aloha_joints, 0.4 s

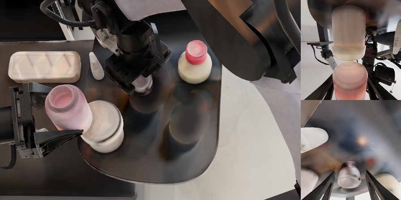R joints 26 129 82 -44 1 0, 351 -59 632, -2 -2 -100, 44 -90 1, 66. L joints 3 128 63 -61 78 -53, 278 77 730, -9 -98 -18, 100 -9 -2, 62. Camera -5 9 1328, 40 -9 -91, -32 -95 -5
[0.050, 2.240, 1.091, -1.072, 1.354, -0.924, 0.67, 0.457, 2.258, 1.428, -0.774, 0.015, 0.001, 0.72]

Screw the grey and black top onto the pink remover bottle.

[0.050, 2.240, 1.091, -1.072, 1.354, -0.924, 0.23, 0.457, 2.254, 1.431, -0.778, 0.014, 0.000, 0.72]
